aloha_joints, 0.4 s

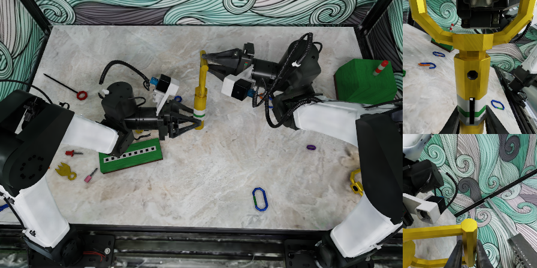R joints 20 105 55 61 -60 -52, 373 -16 260, 16 98 10, 46 -16 87, 15. L joints -22 114 40 64 65 -18, 307 13 126, 4 -100 -6, -89 -6 46, 28. Camera -2 -18 698, 42 3 -91, 2 -100 -2
[-0.390, 1.990, 0.704, 1.114, 1.126, -0.321, 0.31, 0.347, 1.841, 0.964, 1.065, -1.052, -0.914, 0.16]

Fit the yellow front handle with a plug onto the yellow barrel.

[-0.390, 1.990, 0.704, 1.114, 1.127, -0.321, 0.00, 0.351, 1.856, 0.951, 1.088, -1.059, -0.911, 0.00]
